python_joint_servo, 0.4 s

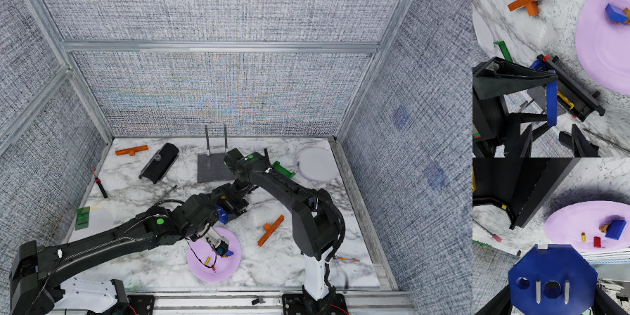R joints 35 111 94 -68 -37 80, 259 -5 140, -28 53 -80, -73 -66 -18, 75. L joints -59 78 63 -38 -16 88, 221 20 181, 53 -36 -76, -43 66 -61, 38. Camera -126 -51 887, 65 -1 -76, -1 -100 1
right.servo_j([0.605, 1.935, 1.639, -1.192, -0.647, 1.403])
right.gripper.move(0.075)
left.servo_j([-1.036, 1.362, 1.092, -0.658, -0.274, 1.534])
left.gripper.move(0.038)

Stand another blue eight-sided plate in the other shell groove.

right.gripper.move(0.034)
left.servo_j([-1.003, 1.379, 1.054, -0.582, -0.242, 1.561])
